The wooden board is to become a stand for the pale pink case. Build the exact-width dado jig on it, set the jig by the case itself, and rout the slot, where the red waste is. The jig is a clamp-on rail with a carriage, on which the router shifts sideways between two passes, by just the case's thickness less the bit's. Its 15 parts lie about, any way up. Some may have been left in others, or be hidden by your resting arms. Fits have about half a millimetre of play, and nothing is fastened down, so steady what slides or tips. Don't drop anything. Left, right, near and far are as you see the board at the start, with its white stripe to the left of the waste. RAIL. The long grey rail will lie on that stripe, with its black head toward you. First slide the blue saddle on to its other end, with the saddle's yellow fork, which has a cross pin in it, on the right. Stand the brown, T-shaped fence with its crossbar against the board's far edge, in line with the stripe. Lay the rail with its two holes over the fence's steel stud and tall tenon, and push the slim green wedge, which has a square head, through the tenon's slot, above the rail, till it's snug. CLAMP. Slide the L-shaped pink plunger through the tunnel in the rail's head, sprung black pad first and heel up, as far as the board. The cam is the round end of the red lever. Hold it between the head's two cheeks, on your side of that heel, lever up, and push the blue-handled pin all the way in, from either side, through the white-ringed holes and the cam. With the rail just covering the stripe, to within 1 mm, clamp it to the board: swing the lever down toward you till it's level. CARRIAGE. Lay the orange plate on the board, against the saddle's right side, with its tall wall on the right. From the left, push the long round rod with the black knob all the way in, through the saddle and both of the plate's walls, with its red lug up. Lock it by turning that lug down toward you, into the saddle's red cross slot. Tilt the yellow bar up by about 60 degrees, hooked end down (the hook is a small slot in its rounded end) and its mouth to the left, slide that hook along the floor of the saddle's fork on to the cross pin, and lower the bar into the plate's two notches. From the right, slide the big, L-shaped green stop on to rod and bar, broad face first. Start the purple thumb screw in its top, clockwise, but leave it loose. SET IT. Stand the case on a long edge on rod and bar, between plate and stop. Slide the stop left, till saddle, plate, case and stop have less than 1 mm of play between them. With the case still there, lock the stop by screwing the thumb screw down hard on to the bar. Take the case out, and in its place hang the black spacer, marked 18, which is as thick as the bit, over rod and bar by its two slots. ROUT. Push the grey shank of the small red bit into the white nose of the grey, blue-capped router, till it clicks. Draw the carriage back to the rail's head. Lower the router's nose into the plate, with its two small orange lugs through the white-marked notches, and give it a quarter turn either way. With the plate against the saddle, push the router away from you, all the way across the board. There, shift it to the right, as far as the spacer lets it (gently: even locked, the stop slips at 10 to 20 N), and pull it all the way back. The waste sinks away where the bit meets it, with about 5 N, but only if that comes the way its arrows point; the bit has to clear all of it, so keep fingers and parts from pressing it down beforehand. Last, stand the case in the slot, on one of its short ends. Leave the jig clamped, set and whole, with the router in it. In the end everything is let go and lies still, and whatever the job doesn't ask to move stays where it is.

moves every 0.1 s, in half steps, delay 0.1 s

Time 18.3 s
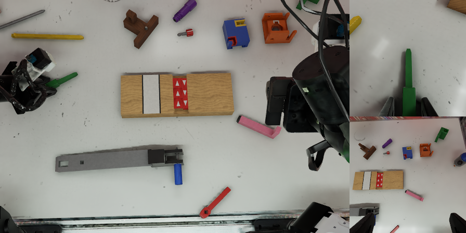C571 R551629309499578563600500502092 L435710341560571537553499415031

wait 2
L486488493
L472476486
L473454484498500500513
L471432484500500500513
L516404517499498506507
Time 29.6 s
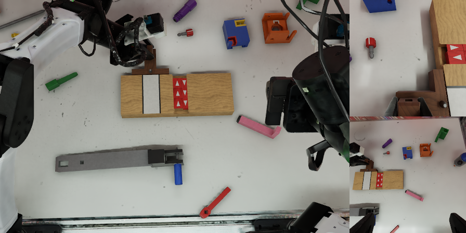C571 R551629309499578563600500502092 L494701359571570504505500400022

L503502495
L503502495
L501502496
L501502498
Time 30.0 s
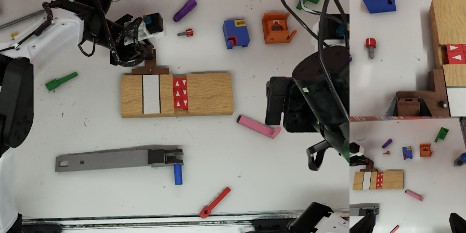C571 R551629309499578563600500502092 L494701359572569504505500400022

L501502498
hold
hold
hold
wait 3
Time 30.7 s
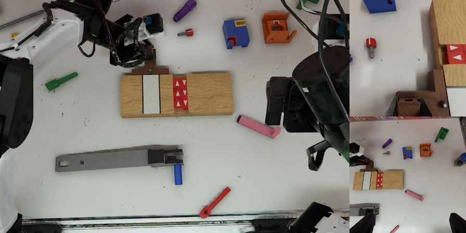C571 R551629309499578563600500502092 L494701359572570504506500400022

hold
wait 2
L499502496
L501502494
L501502494
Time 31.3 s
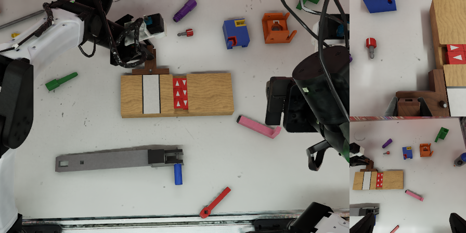C571 R551629309499578563600500502092 L494701359571570505506501400022

L501502496
L501502496
L501502496
L501502496
L501502496
L499502496
L499502496
L499502496
L499502496
L499502496
L499502496
L499502496
L499502496498500500517
L499502496498500500517
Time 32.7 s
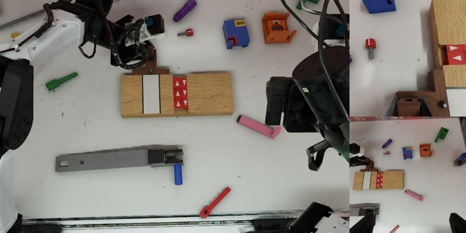C571 R551629309499578563600500502092 L495701358571570505505501400022

L500502498498500500515
L499490513
L497490513
L499490513
L482478513
L468464512504498499500
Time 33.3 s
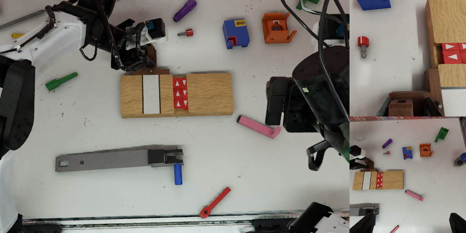C571 R551629309499578563600500502092 L495703356570571503505499400037

L453448510
L440432508
L457432509507500496500
L480436509511502495500
